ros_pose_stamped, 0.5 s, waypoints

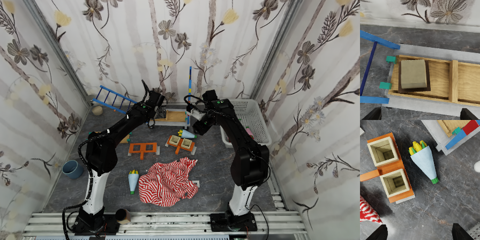R 397 -170 192, 27 28 -92, 77 -64 3, 62. L 530 72 163, 67 2 -74, 7 -100 3, 80. Camera -123 -67 891, 63 0 -77, -1 -100 0
right_pose: {position: {x: 0.3973, y: -0.1704, z: 0.1924}, orientation: {x: -0.886, y: -0.420, z: -0.185, w: 0.069}}
right_gripper: {position: 0.0619}
left_pose: {position: {x: 0.5300, y: 0.0717, z: 0.1631}, orientation: {x: 0.932, y: 0.036, z: 0.362, w: 0.002}}
left_gripper: {position: 0.0805}

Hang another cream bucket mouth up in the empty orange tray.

right_pose: {position: {x: 0.3933, y: -0.1704, z: 0.2004}, orientation: {x: -0.883, y: -0.420, z: -0.198, w: 0.074}}
right_gripper: {position: 0.0627}
left_pose: {position: {x: 0.5401, y: 0.0816, z: 0.1751}, orientation: {x: 0.925, y: 0.039, z: 0.377, w: -0.014}}
left_gripper: {position: 0.0810}
